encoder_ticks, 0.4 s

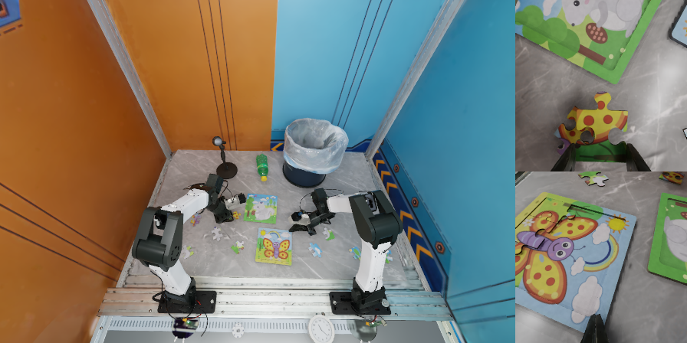R joints 14 115 57 -31 -55 -89, 271 -92 19, -20 79 -58, 97 24 0, 0. L joints -13 98 61 -40 19 54, 320 178 57, 13 -36 -92, -93 -37 1, 39. Camera -122 48 897, 64 1 -77, 1 -100 -1
2212,3358,2698,1694,1420,1034,0,1904,3161,2738,1594,2259,2662,39

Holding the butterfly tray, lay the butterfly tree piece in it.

2213,3364,2690,1693,1457,1035,0,1798,3116,2709,1599,2281,2672,35
